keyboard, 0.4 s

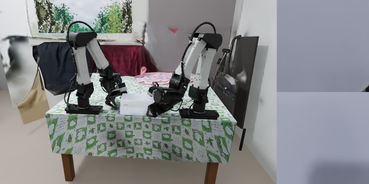R 84 422 909, -50 66 56, 71 -4 70, 86. L -93 419 988, 57 65 -50, -67 1 -75, 86. Camera 440, 0 32 95, 100 0 0

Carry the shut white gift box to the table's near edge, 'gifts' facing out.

-
